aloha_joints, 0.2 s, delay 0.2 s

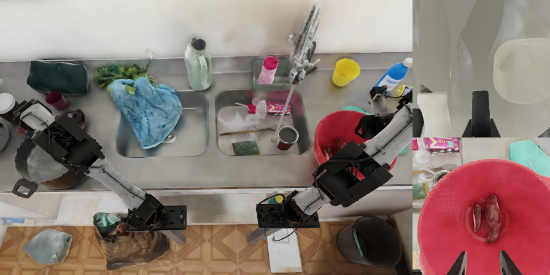R joints -54 86 88 -79 -17 -51, 215 -445 363, 36 0 -93, -2 -100 -1, 37. L joints 52 126 103 -67 0 -32, 260 569 195, 0 1 -100, 100 -10 0, 13. Camera -152 44 1037, 47 1 -89, -2 -100 -2
[0.916, 2.199, 1.802, -1.165, 0.000, -0.559, 0.14, -0.949, 1.509, 1.534, -1.376, -0.296, -0.896, 0.39]

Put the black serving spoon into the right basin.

[0.870, 2.045, 1.747, -1.225, -0.032, -0.606, 0.00, -0.949, 1.509, 1.534, -1.376, -0.296, -0.896, 0.39]
